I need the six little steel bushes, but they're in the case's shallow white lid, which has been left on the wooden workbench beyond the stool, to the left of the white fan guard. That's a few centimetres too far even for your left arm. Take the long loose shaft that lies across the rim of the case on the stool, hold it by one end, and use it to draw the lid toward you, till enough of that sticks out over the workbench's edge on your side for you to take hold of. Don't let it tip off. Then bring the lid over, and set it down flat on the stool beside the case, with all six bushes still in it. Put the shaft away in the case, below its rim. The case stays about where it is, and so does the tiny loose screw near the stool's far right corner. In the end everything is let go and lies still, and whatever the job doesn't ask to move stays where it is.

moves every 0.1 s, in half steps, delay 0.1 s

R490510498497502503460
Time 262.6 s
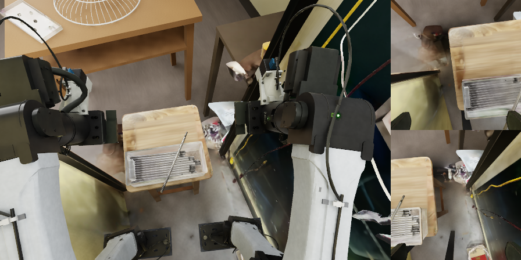C566 R539610311494587549600501510092 L444613303498590544600500506092

R482518497495504504460
R462538493488510508460
R450548490485516510475
R457540489488518510487
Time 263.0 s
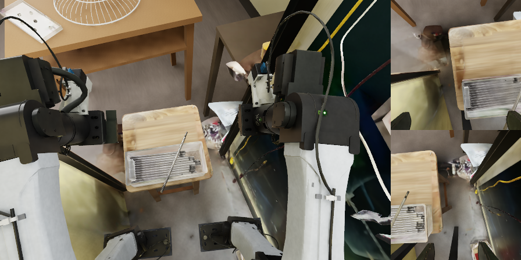C566 R534615311491590543599505510036 L444613303498590544600500506092

R458540488488522510500
R454542489488524510500
R446550486485526513500
R461538491489524509500
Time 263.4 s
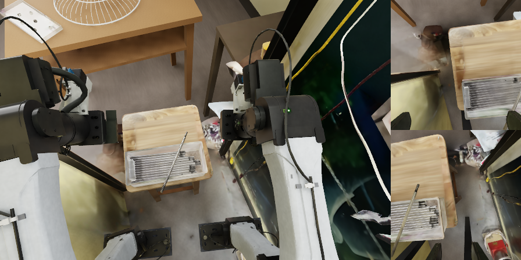C566 R525624308489593534599511503029 L444613303498590544600500506092

R461538491488524510500
R454544492488524510500
R444556490482524513500
R458546494485522510500
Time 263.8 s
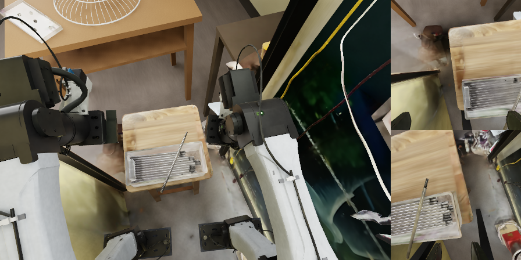C566 R517631306486595528599516494029 L444613303498590544600500506092

R457548492482522510500
R448552492482522513500
R438560489480522514500
R450550490482520513500
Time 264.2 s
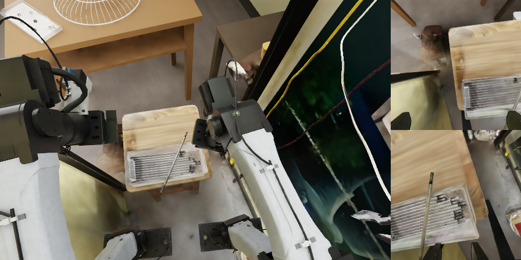C566 R510639305485597521597519484029 L444613303498590544600500506092

R454540489483518511500
R458534491486516512500
R461534491486514512500
R467530492488512510500
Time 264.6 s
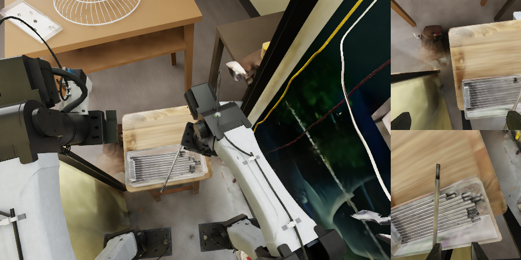C566 R503646303482597514594521475029 L444613303498590544600500506092

R469524492489510509500
R474520494492508506500
R478518495492506506500
R480518496494506505500
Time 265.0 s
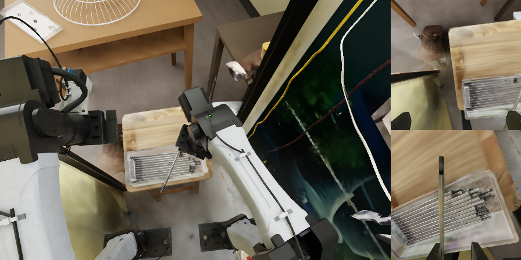C566 R499650302479597511593523470029 L444613303498590544600500506092

R480516496494506505500
R479516494494504505500
R480514496494504505500
R486512496495502504500
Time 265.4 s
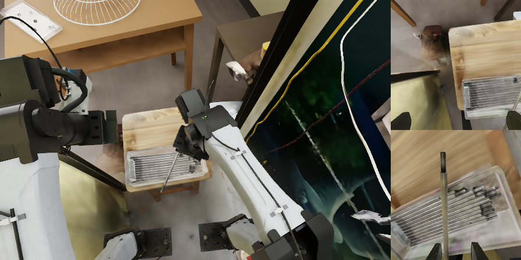C566 R497652302478597509591524467029 L444613303498590544600500506092

R490508498
R492506499
R492504499
R492504499
R492504499
R494504500
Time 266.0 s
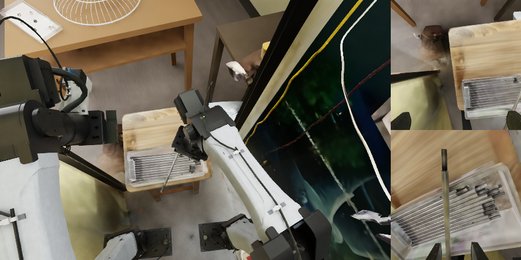C566 R496652302477597508591524466029 L444613303498590544600500506092

R496504498
hold
hold
hold
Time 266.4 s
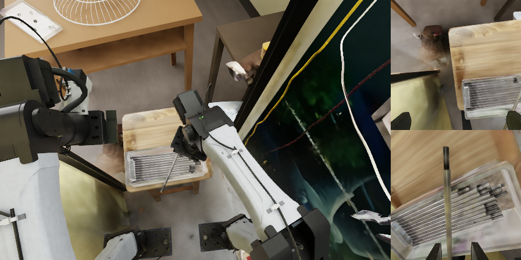C566 R496653302477597508591525466029 L444613303497590544600500506092

hold
R497506503
R494512505
R488528510500502500500
R485536513
R490530506
